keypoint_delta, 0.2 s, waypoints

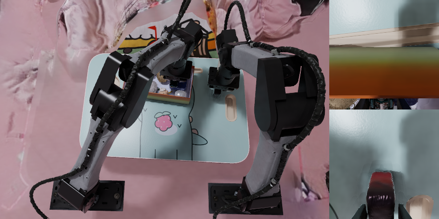R 192 784 312, 0 100 0, 99 0 -15, 38. L 35 774 342, 0 100 0, 99 0 -15, 34. Camera 819, 0 96 28, 100 0 0

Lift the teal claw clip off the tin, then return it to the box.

R500484500496500500505501499 L500492502491500502513500498
